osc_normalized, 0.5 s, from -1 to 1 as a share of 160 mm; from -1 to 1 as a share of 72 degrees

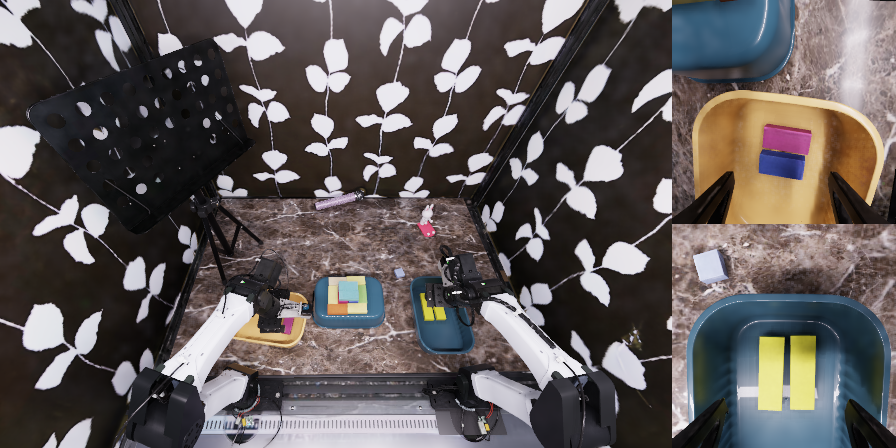R 248 -270 95, 36 3 -93, 0 -100 -3, 85. L 190 214 90, 12 -23 -97, -99 5 -13, 74. Camera -101 71 899, 62 -2 -78, -1 -100 2

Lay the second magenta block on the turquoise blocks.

[0.000, 0.000, 0.000, 0.000, 0.000, 0.000, -0.80, 0.003, 0.001, -0.001, -0.001, 0.002, 0.003, -0.59]
